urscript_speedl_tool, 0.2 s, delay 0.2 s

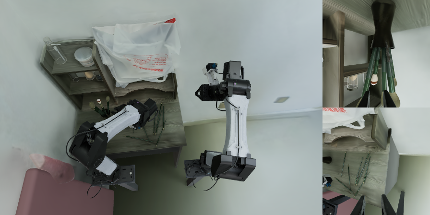R 152 695 434, -46 77 43, 89 40 24, 23. L -243 804 405, -77 43 46, -51 1 -86, 19. Camera 965, -2 88 47, 100 2 0

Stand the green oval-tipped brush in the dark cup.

speedl(in_tool([0.000, 0.000, 0.000, 0.00, 0.00, 0.00]), a=5) # right
rq_move(191) # right
speedl(in_tool([-0.002, -0.005, -0.044, 0.13, -0.02, 0.07]), a=5) # left
rq_move(202) # left
